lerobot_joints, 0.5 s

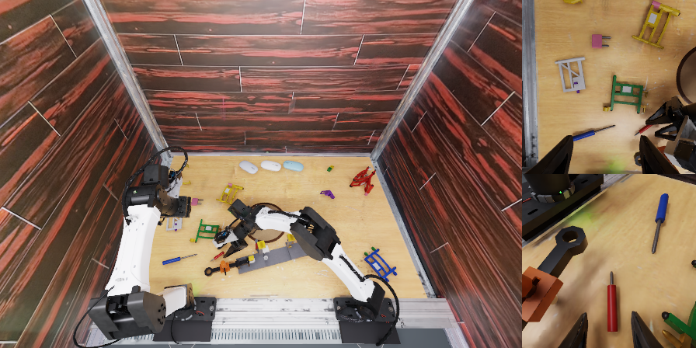R joints 55 142 104 -28 -52 -61, 196 200 25, -51 65 -56, 79 61 -1, 43. L joints 8 71 75 -71 4 7, 265 332 235, 38 -1 -92, 0 -100 1, 59. Camera -114 51 911, 62 0 -78, 0 -100 0
{"right_j1.pos": 55.3, "right_j2.pos": 142.2, "right_j3.pos": 103.6, "right_j4.pos": -27.9, "right_j5.pos": -52.2, "right_j6.pos": -61.0, "right_grip.pos": 45, "left_j1.pos": 7.9, "left_j2.pos": 70.9, "left_j3.pos": 75.0, "left_j4.pos": -71.1, "left_j5.pos": 3.6, "left_j6.pos": 6.8, "left_grip.pos": 62}

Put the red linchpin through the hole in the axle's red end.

{"right_j1.pos": 56.1, "right_j2.pos": 143.5, "right_j3.pos": 105.0, "right_j4.pos": -27.4, "right_j5.pos": -50.3, "right_j6.pos": -60.4, "right_grip.pos": 44, "left_j1.pos": 7.9, "left_j2.pos": 70.9, "left_j3.pos": 75.0, "left_j4.pos": -71.1, "left_j5.pos": 3.6, "left_j6.pos": 6.8, "left_grip.pos": 63}
